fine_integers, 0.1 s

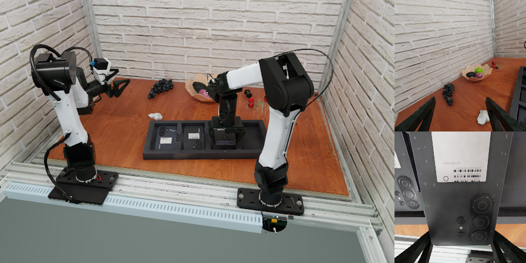R 206 -145 71, 2 0 -100, 18 -98 0, 78. L 359 288 224, 79 -61 10, -58 -78 -24, 76. Camera -601 -174 701, 80 13 -59, 16 -99 0
20616,-14476,7082,31277,2851,333,7839,35922,28799,22363,17320,-8338,20799,7622

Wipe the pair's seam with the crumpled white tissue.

20964,-14304,5160,31370,2858,385,3790,35917,28797,22368,17319,-8338,20799,7676
